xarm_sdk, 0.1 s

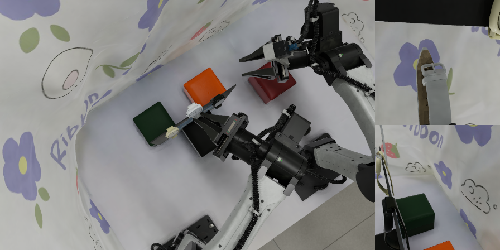R 314 -148 278, 41 89 -21, 91 -40 7, 31. L 267 15 332, 89 37 -27, -39 92 -2, 13. Camera 210 83 977, 9 -6 -99, -56 -83 0
right.set_servo_cartesian([313.8, -148.4, 278.0, 161.0, -77.3, 84.7])
right.set_gripper_position(281)
left.set_servo_cartesian([267.2, 15.0, 331.6, -175.5, 74.3, -152.8])
left.set_gripper_position(121)

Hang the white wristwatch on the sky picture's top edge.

right.set_servo_cartesian([313.8, -148.5, 277.7, 161.1, -77.3, 84.6])
right.set_gripper_position(285)
left.set_servo_cartesian([268.2, 14.5, 327.9, -173.5, 73.9, -150.9])
left.set_gripper_position(85)
